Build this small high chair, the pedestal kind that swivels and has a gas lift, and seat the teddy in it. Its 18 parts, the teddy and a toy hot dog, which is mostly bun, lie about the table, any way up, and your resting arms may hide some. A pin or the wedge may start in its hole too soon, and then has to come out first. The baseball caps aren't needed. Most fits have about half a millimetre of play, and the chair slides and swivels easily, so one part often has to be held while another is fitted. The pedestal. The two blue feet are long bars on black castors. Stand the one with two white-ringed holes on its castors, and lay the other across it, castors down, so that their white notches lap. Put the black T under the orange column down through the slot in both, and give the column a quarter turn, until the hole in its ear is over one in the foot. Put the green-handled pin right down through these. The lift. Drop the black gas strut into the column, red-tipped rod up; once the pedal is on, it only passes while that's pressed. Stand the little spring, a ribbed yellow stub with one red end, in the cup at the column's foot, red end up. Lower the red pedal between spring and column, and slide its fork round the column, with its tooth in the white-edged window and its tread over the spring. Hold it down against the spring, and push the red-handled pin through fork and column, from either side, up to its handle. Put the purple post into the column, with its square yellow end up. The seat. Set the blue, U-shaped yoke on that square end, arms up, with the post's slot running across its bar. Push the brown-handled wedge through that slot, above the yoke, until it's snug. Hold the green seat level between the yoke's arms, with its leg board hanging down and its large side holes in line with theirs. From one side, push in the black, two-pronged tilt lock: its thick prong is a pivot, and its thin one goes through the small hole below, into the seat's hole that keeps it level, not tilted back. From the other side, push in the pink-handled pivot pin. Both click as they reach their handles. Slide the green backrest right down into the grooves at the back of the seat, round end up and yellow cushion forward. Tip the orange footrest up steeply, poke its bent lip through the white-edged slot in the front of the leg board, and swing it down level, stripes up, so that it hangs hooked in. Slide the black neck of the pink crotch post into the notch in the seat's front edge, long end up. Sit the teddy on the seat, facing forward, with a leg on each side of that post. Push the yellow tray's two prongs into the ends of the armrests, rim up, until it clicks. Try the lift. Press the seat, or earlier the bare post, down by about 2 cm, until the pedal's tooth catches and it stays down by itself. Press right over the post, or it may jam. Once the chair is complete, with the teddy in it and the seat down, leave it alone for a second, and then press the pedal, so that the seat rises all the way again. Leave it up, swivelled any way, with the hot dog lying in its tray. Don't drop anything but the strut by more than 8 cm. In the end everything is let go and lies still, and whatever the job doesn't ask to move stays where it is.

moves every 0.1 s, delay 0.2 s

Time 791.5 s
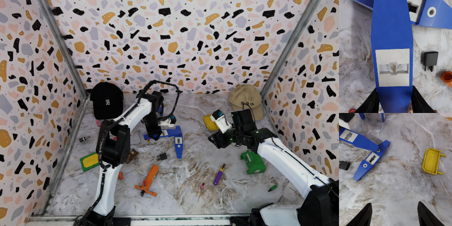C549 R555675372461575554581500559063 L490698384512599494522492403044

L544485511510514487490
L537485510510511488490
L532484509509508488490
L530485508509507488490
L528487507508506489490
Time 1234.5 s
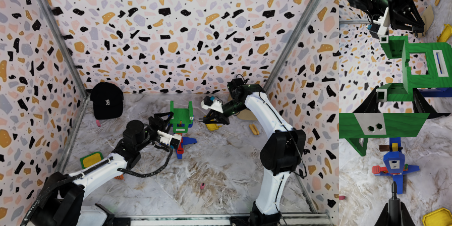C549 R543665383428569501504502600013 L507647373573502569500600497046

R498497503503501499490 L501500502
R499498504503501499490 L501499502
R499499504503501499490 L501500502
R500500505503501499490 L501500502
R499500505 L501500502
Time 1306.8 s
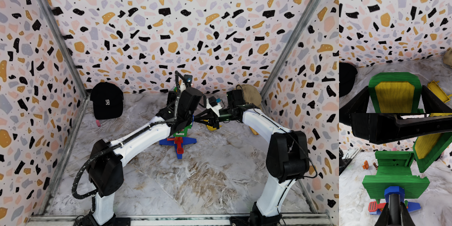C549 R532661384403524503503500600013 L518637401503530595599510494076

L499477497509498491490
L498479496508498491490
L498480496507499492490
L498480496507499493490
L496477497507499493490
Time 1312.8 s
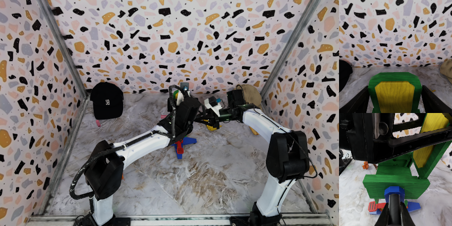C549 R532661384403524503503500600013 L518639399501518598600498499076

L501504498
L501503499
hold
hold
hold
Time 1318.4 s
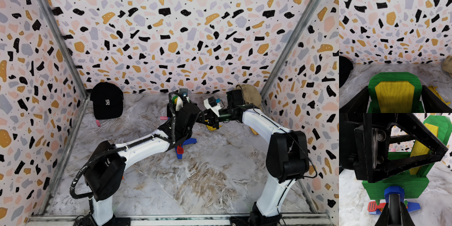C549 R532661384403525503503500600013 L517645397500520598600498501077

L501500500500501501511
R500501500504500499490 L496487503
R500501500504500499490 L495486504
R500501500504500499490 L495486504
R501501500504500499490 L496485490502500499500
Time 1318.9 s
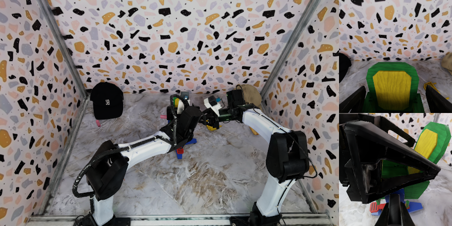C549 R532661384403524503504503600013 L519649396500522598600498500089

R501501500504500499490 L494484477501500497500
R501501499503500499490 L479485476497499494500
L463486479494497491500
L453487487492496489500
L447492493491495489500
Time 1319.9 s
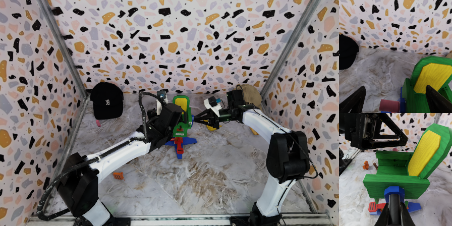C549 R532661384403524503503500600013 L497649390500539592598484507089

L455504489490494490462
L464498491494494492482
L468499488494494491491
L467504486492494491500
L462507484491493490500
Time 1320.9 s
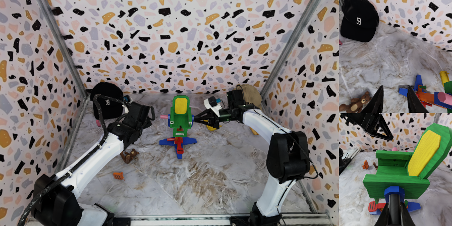C549 R532661384403525503503500600013 L468657382497564577589467531033

L472510478491491490500
L473509475490491489500
L474511472489490488500
L479508477492492491500
L480509474491490490500
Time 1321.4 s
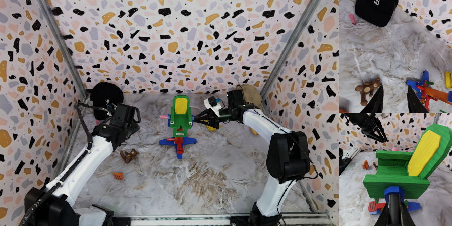C549 R532661384403525503503500600013 L457664374498576565579461548033

L481511471489489488500
L477514467487486486500
L478515464486485486500
L484515463486485485500
L487515463486485485500
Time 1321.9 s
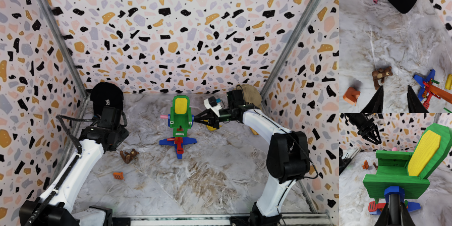C549 R532661384403525503503500600013 L448670364501586551563460566033

L489514463485485485500
L491514464485485486500
L494514465485485486500
L496514466484485486500
L497514468484485486500
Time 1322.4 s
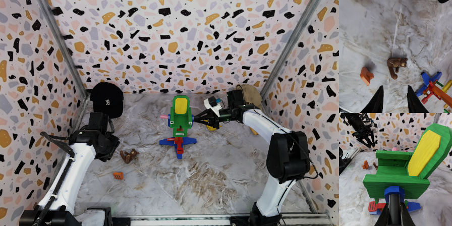C549 R532661384403525503503500600013 L443677352508594534540466585033

L498514469483486487500
L500516472482487488500
L501516475482489489500
L501513480485492492500
L501511484487495494500
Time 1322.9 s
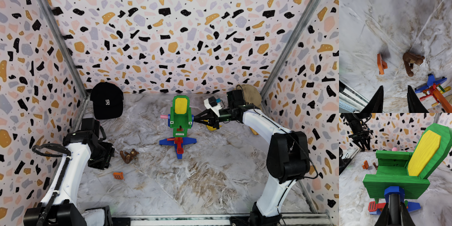C549 R532661384403525503503500600013 L441684343520597515517482597033

L500509488489497496500
L499509489490498498500
L499508490491498499500
L499508490491498499500
L498508490491498499500
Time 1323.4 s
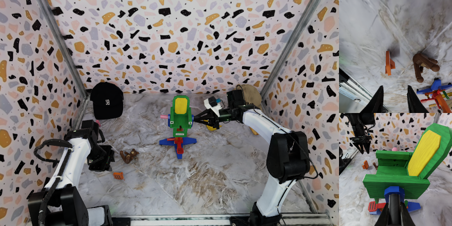C549 R532661384403525503503500600013 L441688341524597505513491599033

L498507490492498499500
L498504490494499499500
L498501491496499500500
L498500492497500500500
L499500492497500500500
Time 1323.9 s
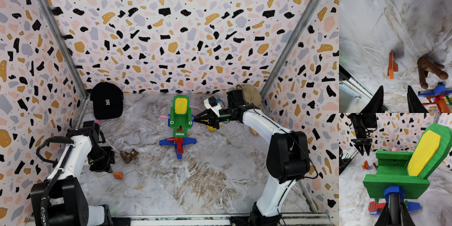C549 R532661384403525503503500600013 L441690340526597500511497599033

L499500492497500500500
L498499492497500500500
L498499493
L499499495
L500499497
hold
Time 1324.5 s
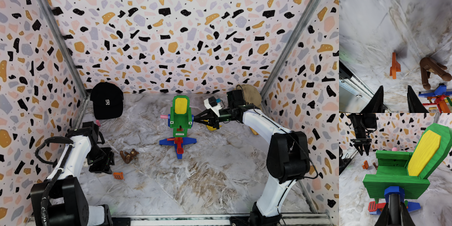C549 R532661384403525503503500600013 L441691338526596498510500600033

hold
hold
hold
L503509502
L506516503501499501500
L505516504
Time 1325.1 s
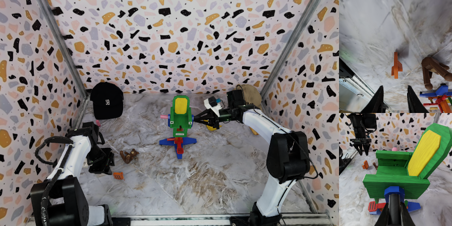C549 R532661384403525503503500600013 L441691338526596497510501599033

L505515507503498501500
L504514510504498501500
L504514508503498500500
L503512508503498500500
L502509508503498500500
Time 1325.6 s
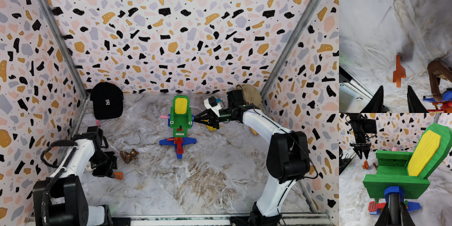C549 R532661384403525503503500600013 L444697337526596496511501599033

L502509507
L503509506
L503510505
L503511504500499500500
L502508505
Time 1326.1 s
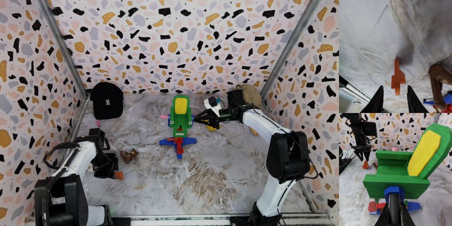C549 R532661384403525503503500600013 L444700337526597497511500599033

L501506505
L501504505
L501503504
L501503503
L501503503
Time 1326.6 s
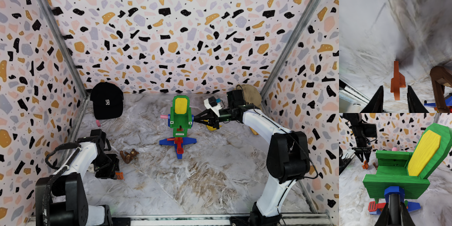C549 R532661384403525503503500600013 L444702337526597497512500599033

L501503503
L501502502
hold
hold
hold
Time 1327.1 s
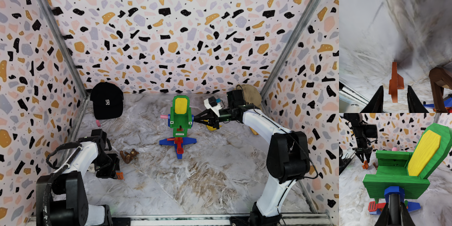C549 R532661384403525503503500600013 L445702338526597498510500599033

hold
L500499500500500500467
L500500499500500500467
L500500499500500500488
L500500500501500501494
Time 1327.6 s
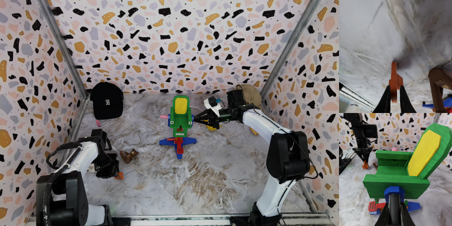C549 R532661384403525503503500600013 L445702338526597497510500599007

L500499500500500501494
L500500500500500500493
hold
hold
hold
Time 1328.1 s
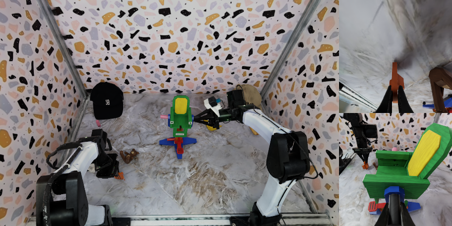C549 R532661384403525503503500600013 L445702338526597497510500599008

hold
L499487500501500500493
L500475500
L500463503510501501493
L499455508519501502493
L500456507524503503493
L502458507525505503493
L505464509524509503493
L507468511524513503493
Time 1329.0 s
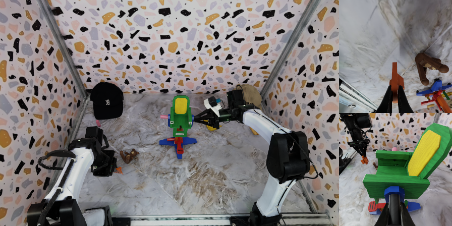C549 R532661384403525503503500600013 L445687339523595521512476596008

L510473513522517503493
L512476516523519503493
L515480518522522504493
L516482519522523504493
L517483520522524505493
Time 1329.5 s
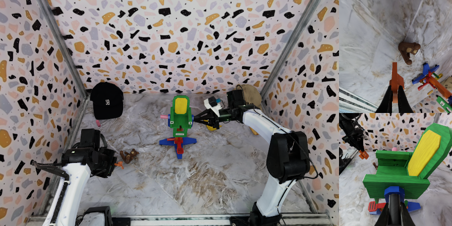C549 R532661384403525503503500600013 L448680341525589537528456586008

L517483521522524505493
L518482521523524505493
L519482521523524505493
L520482521523525506493
L520481521523525506493
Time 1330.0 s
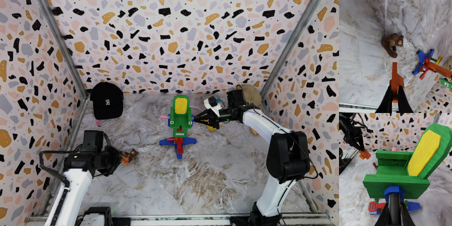C549 R532661384403525503503500600013 L454677345533583546551444565008

L521481521524525506493
L522482521524525506493
L523482520524525506493
L523481520524525506493
L523481519525524506493
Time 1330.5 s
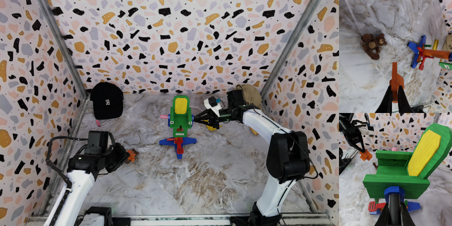C549 R532661384403525503503500600013 L462675348542576551569438536008

L524481518525524506493
L525481517525524505493
L525480518526524505493
L525479517526524505493
L526479516527524505493
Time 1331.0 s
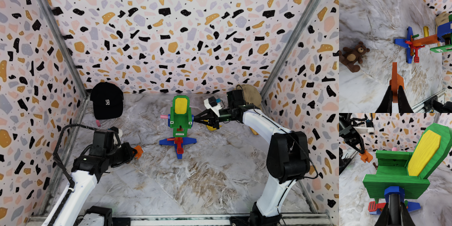C549 R532661384403525503503500600013 L469673351551568553579438503008

L526479515527524505493
L527480513527524505493
L527478512528524504493
L527478512528524504493
L527478511529523503493
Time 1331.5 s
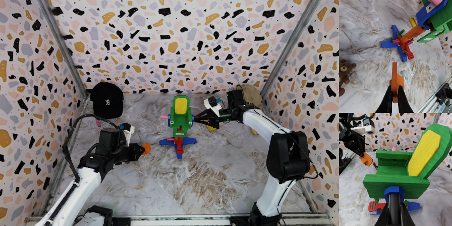C549 R532661384403525503503500600013 L478672353561561551579447470008

L527478510529523503493
L528478508530523503493
L528477508530523503493
L527477507530522502493
L527478506530522502493
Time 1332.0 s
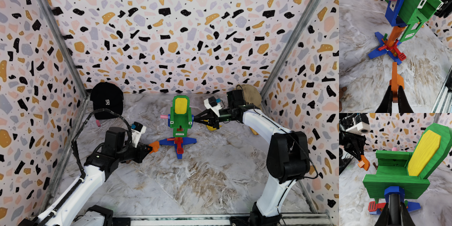C549 R532661384403525503503500600013 L486671353570554547570461439008

L527478505531522501493
L527478504531522501493
L526478503532521501493
L526478503532521500493
L526478502532521500493
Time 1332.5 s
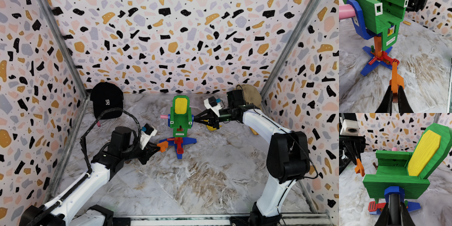C549 R532661384403525503503500600013 L495670353579546541553482417008

L526478502532521499493
L525478501533521499493
L525479500533521498493
L524481500533520498493
L524481499533520497493
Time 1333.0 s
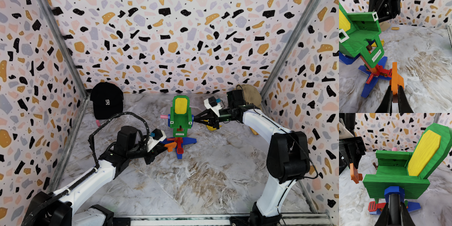C549 R532661384403525503503500600013 L502669353586538533533507406008

L523482500533520497493
L522482501534520496493
L520485505534520496493
L519485509534520495493
L514486514529515494493
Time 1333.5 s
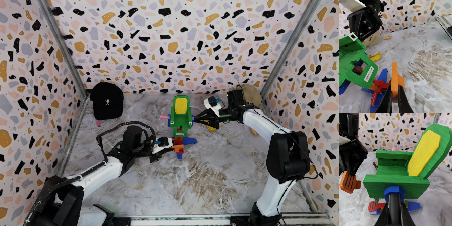C549 R532661384403525503503500600013 L510672353593530522510535407008

L509482517524511494493
L506478518520507493493
L504477518517505493493
L504480516514505494493
L503482514512504495493
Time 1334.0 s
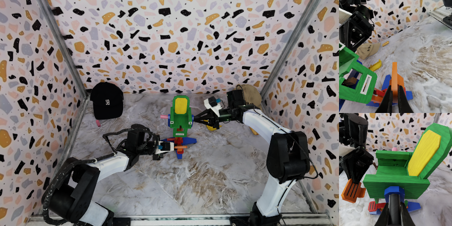C549 R532661384403525503503500600013 L512675356595526517503547412008

L503483514512504495493
L502484514512503495493
L502485514511503496493
L502483512510503496493
L503480509510503496493
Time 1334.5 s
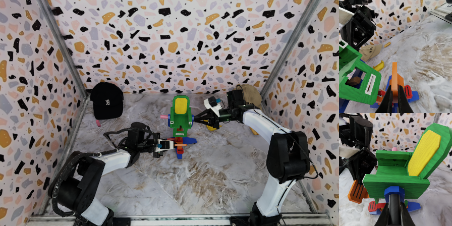C549 R532661384403525503503500600013 L512677359595525517502550413008

L503481507510503496493
L503482506509503496493
L503483506509503496493
L503483506508503496493
L502485506507502497493
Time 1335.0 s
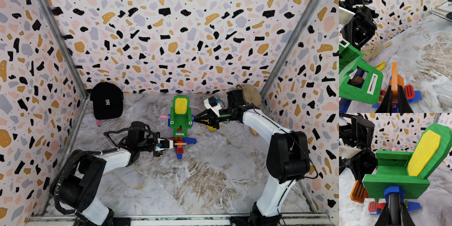C549 R532661384403525503503500600013 L512675360596523516501553415008

L501490504505501498493
L500495501
L500500500
hold
hold
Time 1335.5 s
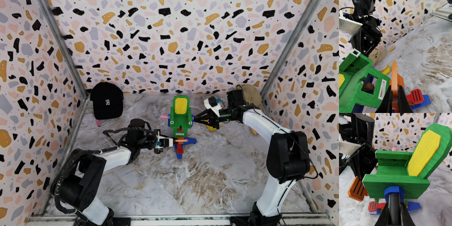C549 R532661384403525503503500600013 L513672361597520516502557418008

hold
L499499502497502501493
L498496505496504502493
L497496507495505502493
L498499506495504503493
L499505500494504503493
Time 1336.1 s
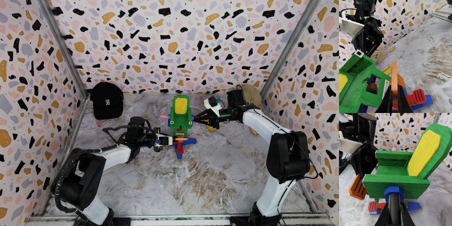C549 R532661384403525503503500600013 L512669364597519514500558419008

L499507497494503502493
L499507497495502502493
L499505497496501501493
L500504498497501501493
L500502498
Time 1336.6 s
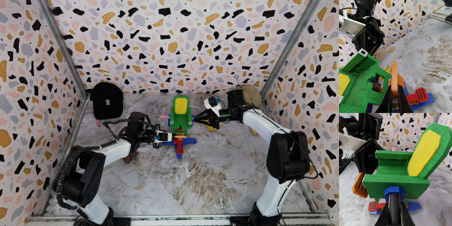C549 R532661384403525503503500600013 L512669365597522511497555417008

L500502499
hold
hold
hold
hold
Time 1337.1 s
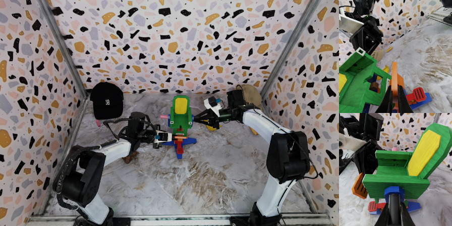C549 R532661384403525503503500600013 L512670364597522509496553416008

hold
hold
L500500502
L500500503
L500500503
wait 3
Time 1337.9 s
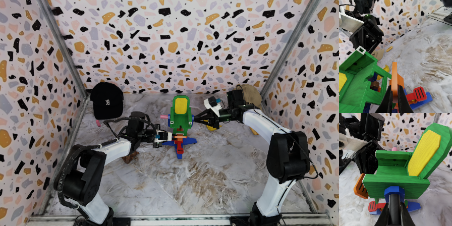C549 R532661384403525503503500600013 L512670365597523509496553415008

hold
L500500502
L500500503501499500493
L500500503
L499500502
L499500502
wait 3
L500500503
L500500504
L500500506
L500500507
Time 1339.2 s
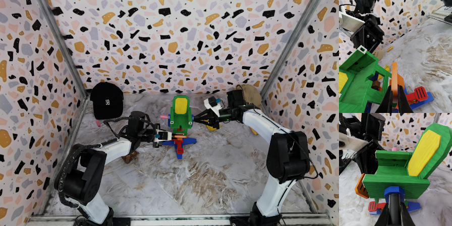C549 R532661384403525503503500600013 L512670366597522510496553416008

L500499506
L500499503
hold
hold
hold
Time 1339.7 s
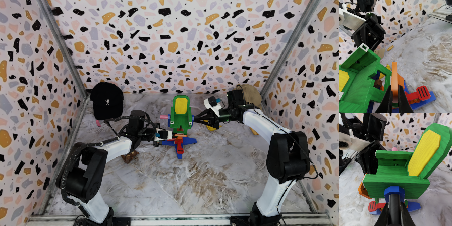C549 R532661384403525503503500600013 L512670368597522510497554416008

R497499497499499501490 L498500506501498500493
R495498493498497503490 L497501510503497501493
R495498493497497503490 L497501512505496501493
R495498492497497503490 L497500512507496501493
R496498492497497503490 L498500508510497501493
R496498493497497503490 L499500506513497501493
R496498492497497503490 L499500505516497501493
R496498493497497503490 L499501505517497501493
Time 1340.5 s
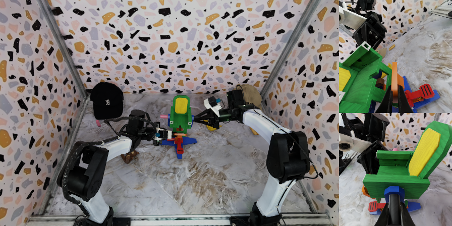C549 R532661384403525503504500600013 L511671369597522512496558418008

R496498493497497503490 L499501504518497500493
R496498493498497503490 L500501504518497500493
R496498493498497503490 L500501504518496500493
R497498494498497502490 L500501504518496501493
R497498494498498502490 L500501505518496501493
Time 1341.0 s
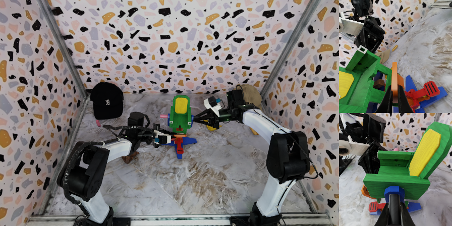C549 R532661384403524503503500600013 L511672368597519514496570429008

R497498495498498502490 L500501506517496501493
R497499495 L500501506517495500493
R498499496 L500501506517495500493
R498499496 L500501507518495500493
R498499496 L499501508518494501493
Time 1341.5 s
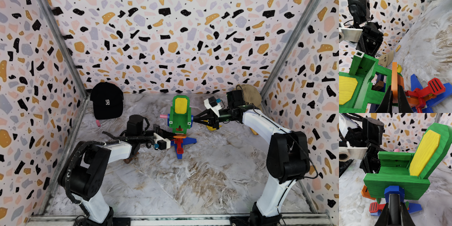C549 R531661383403523502502500600013 L511673368598516516496581441008

R498499496 L499501508517494501493
R498499496 L499502507515494500493
R498499497 L499501508512494500493
R498499497 L499500508509494500493
R499499497 L499500508506493501493
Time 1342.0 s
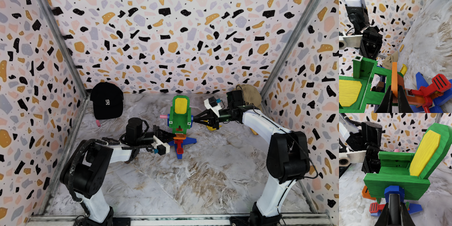C549 R531661383403523502502500600013 L511674368598512517497589455008

R499499497 L500500508505493501493
R499499497 L499500508504493501493
R499499497 L499500508504493500493
R499499497 L499500508503494500493
R499499497 L499499508502494501493
